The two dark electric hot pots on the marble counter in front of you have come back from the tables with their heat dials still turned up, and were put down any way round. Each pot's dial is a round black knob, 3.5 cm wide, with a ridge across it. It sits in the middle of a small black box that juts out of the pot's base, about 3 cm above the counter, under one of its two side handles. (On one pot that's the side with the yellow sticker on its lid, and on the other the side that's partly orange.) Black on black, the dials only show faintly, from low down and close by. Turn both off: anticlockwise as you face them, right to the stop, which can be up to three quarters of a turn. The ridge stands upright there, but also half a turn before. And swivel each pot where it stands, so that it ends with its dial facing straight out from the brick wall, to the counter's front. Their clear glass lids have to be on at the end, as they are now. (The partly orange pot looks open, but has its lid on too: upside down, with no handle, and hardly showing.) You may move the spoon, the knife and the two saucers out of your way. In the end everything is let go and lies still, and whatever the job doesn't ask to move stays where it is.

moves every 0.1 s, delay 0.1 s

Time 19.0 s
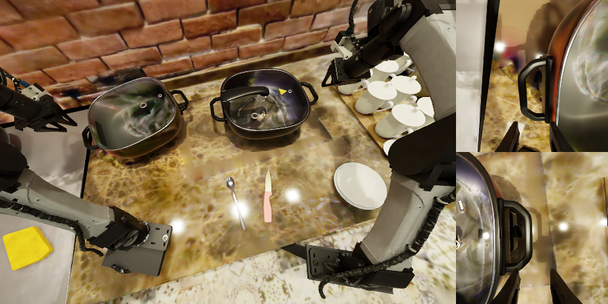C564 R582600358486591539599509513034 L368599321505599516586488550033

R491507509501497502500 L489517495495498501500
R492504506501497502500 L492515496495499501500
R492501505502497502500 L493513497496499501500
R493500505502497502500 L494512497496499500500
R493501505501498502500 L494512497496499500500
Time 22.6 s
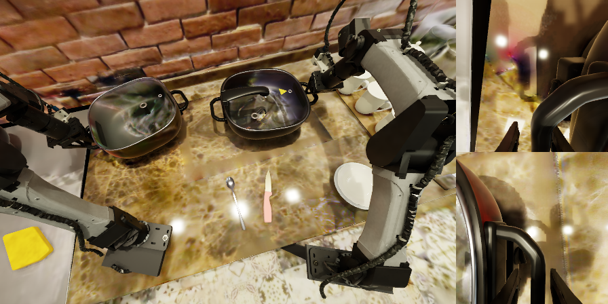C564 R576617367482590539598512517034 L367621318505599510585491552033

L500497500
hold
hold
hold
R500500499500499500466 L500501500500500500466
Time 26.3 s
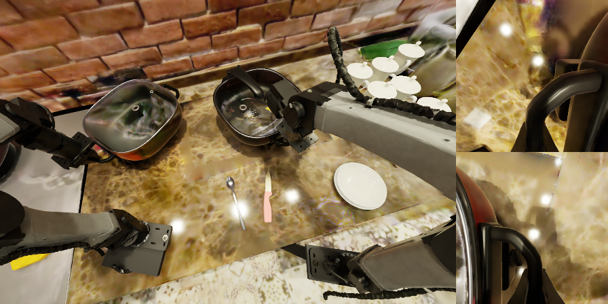C564 R553618315533590528552507415013 L383620301496599511553493584013

R488494490502523501490 L500500500500491498490
R494494492503519501490 L501500501500491498490
R496494493503518501490 L500500501500492498490
R497495495503517501490 L499500501501493498490
R495495497503516501490 L498500501501494499490
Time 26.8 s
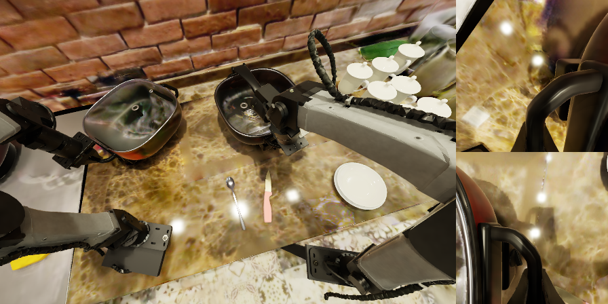C564 R548618311537590523539508408014 L384620301496599511551493586013

R495495497503516500490 L498500501501495499490
R496495498503515500490 L497500501501496500490
R496495498503515500490 L496500501
R497495498503514500490 L496500501
R499495499503512500490 L495500501
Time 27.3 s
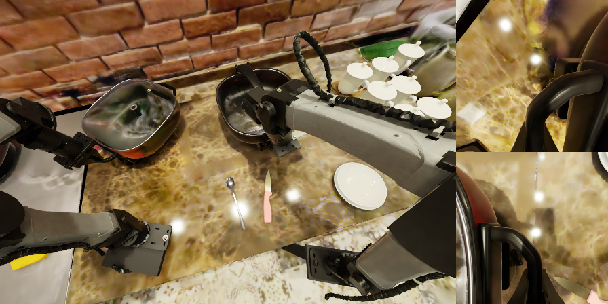C564 R544618310538590520531508405013 L385620301498599511547492588013

R502495500503510500490 L495500501
R503495500503509500490 L495500501
R504495501503508500490 L496500501
R504495501502508500490 L496500501
R504495501502508500490 L496500501
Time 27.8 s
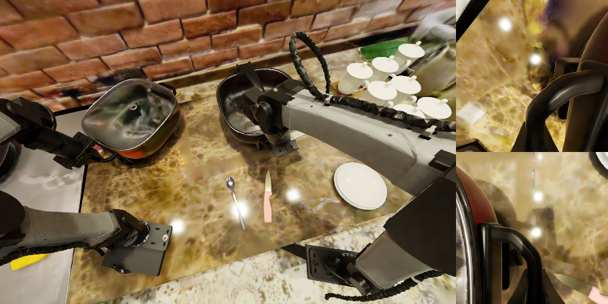C564 R543618310539590519528508404014 L385620301498599511546491588013

R504495501502508500490 L496500501
R503495501502506500490 L496500501
R504495501502505500490 L496500501
R505496501502504499490 L496500501
R505496501502503499490 L496500501
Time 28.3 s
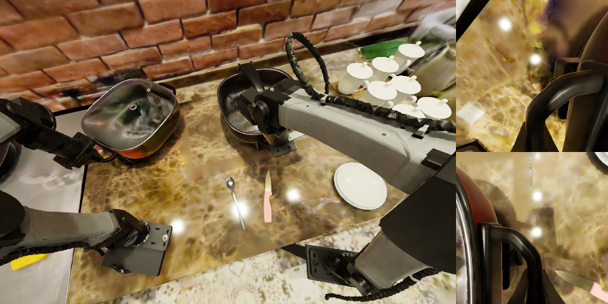C564 R542618309539590518525509403014 L385620301498599511546491588013

R505496501502502499490 L496500501
R505496502 L496500501
R505496502 L496500501
R505496502 L496500501
R505496502 L496500501
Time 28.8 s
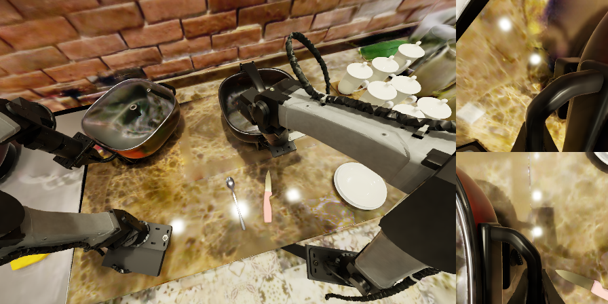C564 R542618309539590518523509403014 L385620301498599511546491588013

R505496502 L496500501
R505496502501500499521 L496500501500501501521
R505496502501500499521 L496500501500501501521
R503497501501499499517 L497500501500502502518
R493499496498493500500 L506500501498509501500
R488502494496491501500 L509500500498511500500
R488504494495492501500 L509500499498510499500
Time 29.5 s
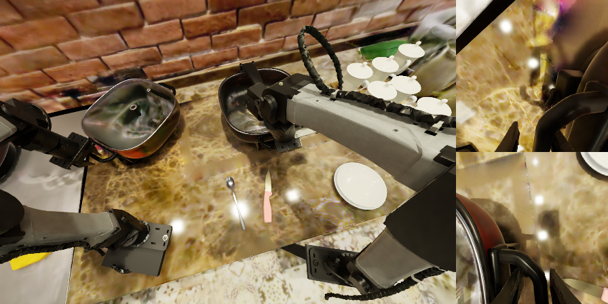C564 R547615311542589519515514402033 L381620301495599513538490592033

R487497493495493501500 L507492497498509499500
R486488492496495501500 L506483496498507499500
R485480492497497501500 L505475495499505499500
R486478491497499501500 L505472494499504499500
R491483484501499506500 L503479487505501495500
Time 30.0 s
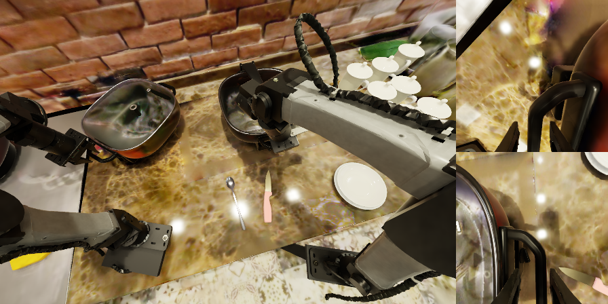C564 R542610310540589522522514403033 L381615302495599512543491590033

R496489478505500510500 L501485480511498491500
R499496474509499515505 L499493477516496487500
R496498481515498518505 L501500478519496485500
R493506488518497520500 L505505483522498485506
R491512493520497520500 L505507487524498486506
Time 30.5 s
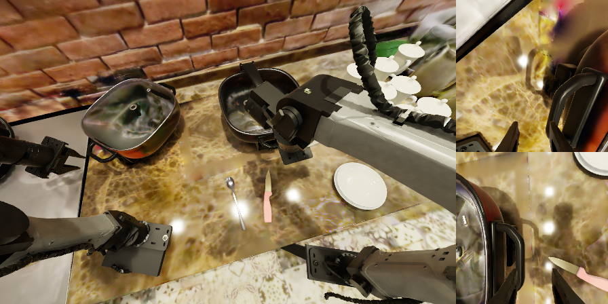C564 R544604300530590532522526406038 L378611293503597525533475591035

R490519496521497520500 L503508490526498488505
R489520499522496520500 L500509492528498490500
R488523503523496520500 L501514495528498490500
R487524507525497520500 L503518499528498490500
R486525511525497520506 L505522508528498489500
